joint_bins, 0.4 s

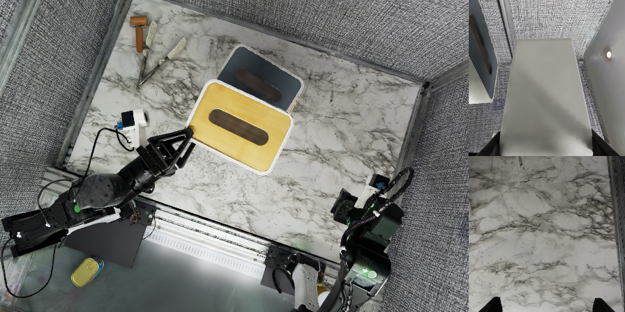R joints -7 67 90 -79 -2 -4, 251 -331 317, 56 -3 -83, -6 -100 0, 65. L joints -50 62 89 -20 -15 -89, 242 84 547, 82 -57 10, -8 6 99, 60. Camera 167 -29 1199, 10 3 -99, 31 -95 0

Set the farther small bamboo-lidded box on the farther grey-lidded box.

127 128 128 128 128 127 178 130 159 151 129 98 126 120
